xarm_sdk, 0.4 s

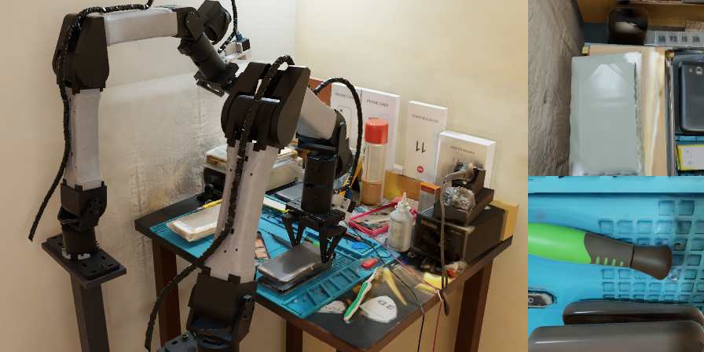R 321 -103 36, -9 2 -100, 6 -100 -2, 74. L 440 282 251, 61 5 -79, 7 -100 -1, 85. Camera -397 -781 592, 61 70 -38, 75 -66 0
right.set_servo_cartesian([321.4, -102.7, 36.5, -178.7, 5.4, 3.5])
right.set_gripper_position(671)
left.set_servo_cartesian([439.6, 281.7, 251.5, -179.0, -38.1, 3.3])
left.set_gripper_position(779)

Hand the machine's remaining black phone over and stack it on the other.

right.set_servo_cartesian([319.0, -108.5, 30.8, -179.7, 7.0, 3.0])
right.set_gripper_position(532)
left.set_servo_cartesian([433.3, 283.2, 240.2, -180.0, -35.2, 4.5])
left.set_gripper_position(782)
